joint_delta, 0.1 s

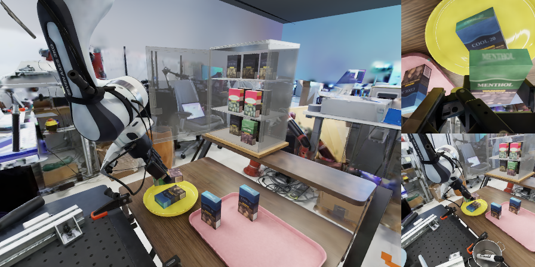R joints -7 20 25 -141 -109 151 138, 476 136 100, 51 -20 -83, 34 94 -1, 58. Camera 230 -364 427, 58 75 -32, 79 -61 0

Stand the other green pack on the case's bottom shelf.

R496500502500499500500500
